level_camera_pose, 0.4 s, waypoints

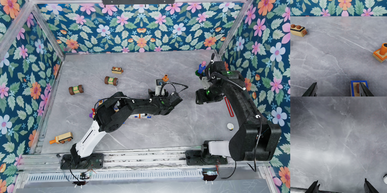R 298 713 404, -5 99 16, 99 2 17, 61. L 58 789 518, -25 36 90, 97 9 23, 53. Camera 877, 1 86 51, 100 -1 0
R575678351495599516599502517061 L514697380475536590597509523053

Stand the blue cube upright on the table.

R589674347503598517599499488062 L525709375477526594597501523053
